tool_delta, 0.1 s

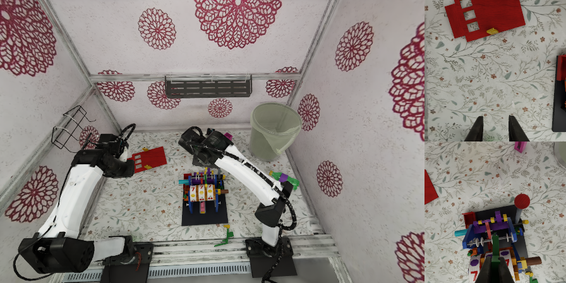R -17 579 398, 0 87 49, 99 7 -12, 8. L -363 646 379, -1 94 35, 100 -1 6, 25. Camera 884, 0 76 65, 100 0 0

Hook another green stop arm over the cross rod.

R500514520484506504492 L488499502499495503501
